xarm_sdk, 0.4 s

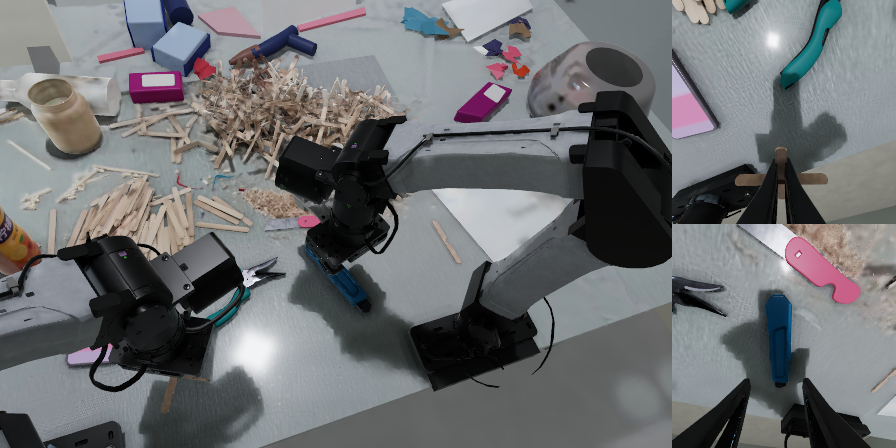R 159 -138 73, 0 0 -100, 34 -94 0, 54. L 75 119 79, 0 -1 -100, -45 -90 1, 8. Camera -119 37 703, 46 -25 -85, -32 -94 11
right.set_servo_cartesian([158.9, -138.3, 73.3, 179.8, -0.2, 19.9])
right.set_gripper_position(487)
left.set_servo_cartesian([75.2, 119.4, 78.9, 179.7, -0.1, -26.5])
left.set_gripper_position(76)

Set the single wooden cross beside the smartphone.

right.set_servo_cartesian([151.5, -142.5, 23.7, 179.9, 0.3, 20.2])
right.set_gripper_position(492)
left.set_servo_cartesian([90.7, 194.1, 43.8, 180.5, 0.4, -2.8])
left.set_gripper_position(0)
